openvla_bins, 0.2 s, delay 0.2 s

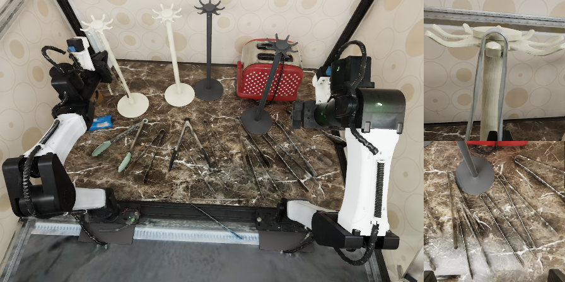R 268 -62 635, -1 -2 100, 100 3 1, 91. L -352 -280 758, 19 -87 46, 98 14 -15, 3. Camera 862, 2 -48 -88

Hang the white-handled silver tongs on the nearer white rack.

128 128 128 128 128 128 255 128 128 127 129 128 128 42
